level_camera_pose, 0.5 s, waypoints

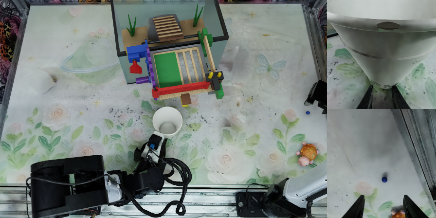R 475 783 292, 0 100 1, 86 1 -50, 57. L -23 825 194, 37 36 85, 91 1 -40, 28. Camera 844, -1 94 34, 100 2 0
R619696323500600501586501450057 L494706298537536585591501460028

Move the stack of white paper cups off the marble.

R619696323500600501586501450056 L496707299539537584591500458028
